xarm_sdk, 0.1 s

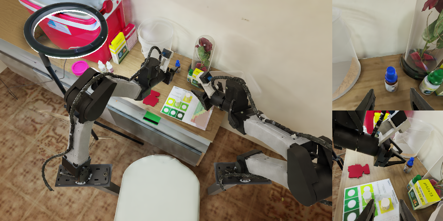R 300 -137 147, 68 64 -36, 72 -69 12, 34. L 465 -44 85, 75 -58 -34, -61 -79 0, 48. Camera -147 -20 827, 46 1 -89, -1 -100 -1
right.set_servo_cartesian([300.0, -137.5, 147.4, 161.8, -67.7, 63.0])
right.set_gripper_position(307)
left.set_servo_cartesian([465.0, -43.7, 85.3, 179.4, -70.4, -37.0])
left.set_gripper_position(438)

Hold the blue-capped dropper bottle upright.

right.set_servo_cartesian([280.1, -111.2, 171.4, 127.6, -70.8, 106.1])
right.set_gripper_position(312)
